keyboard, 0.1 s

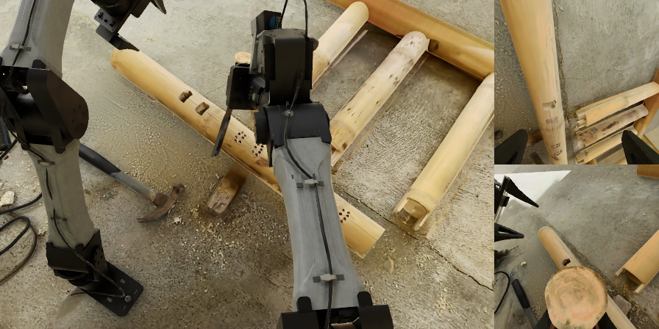R -10 521 430, -36 54 76, 92 34 20, 29. L -202 564 590, 36 91 23, 60 -41 69, 92. Camera 789, 0 90 45, 100 0 0

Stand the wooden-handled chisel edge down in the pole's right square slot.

R> a15 r10 w8 i5 q3 l3 x29
